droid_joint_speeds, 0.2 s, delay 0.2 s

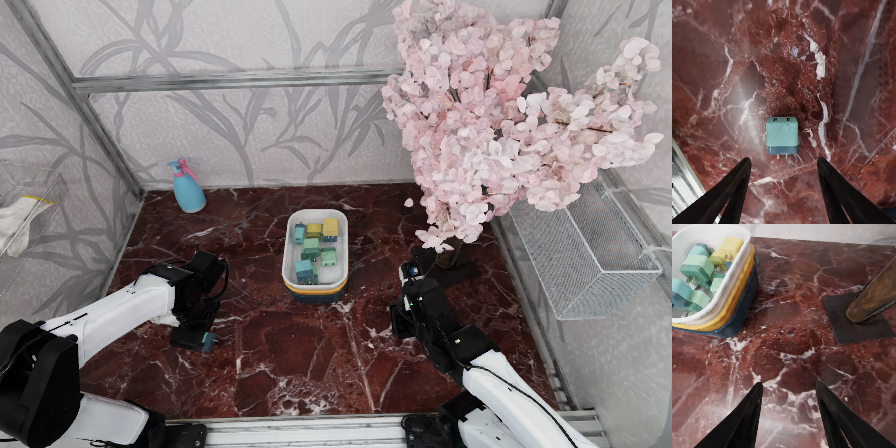R joints 26 45 26 -27 11 10, 240 -226 128, 70 12 -71, 18 -98 1, 57. L joints -22 84 50 -56 -9 -100, 217 245 67, 4 16 -99, 98 -21 1, 67. Camera -122 -76 873, 63 0 -78, -3 -100 -2

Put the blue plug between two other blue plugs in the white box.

[0.00, 0.00, 0.00, 0.00, 0.00, 0.00, 0.39, 0.04, 0.09, -0.14, 0.25, 0.00, 0.04, 0.27]
